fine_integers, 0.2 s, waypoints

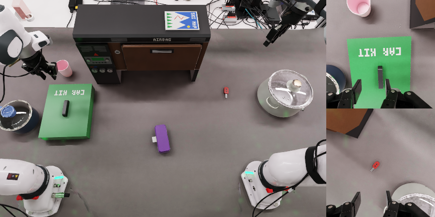R 542 -512 380, -12 17 -98, 56 -80 -21, 48. L 437 488 264, -6 0 -100, -2 -100 0, 45. Camera -57 0 1049, 39 -4 -92, -3 -100 3
54186,-51210,38009,-28068,-8806,940,4837,43735,48804,26352,31397,-261,-906,4495

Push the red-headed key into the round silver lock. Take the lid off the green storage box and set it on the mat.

53682,-50863,36822,-27252,-10077,463,4869,40780,48188,24142,31400,3,-361,4533
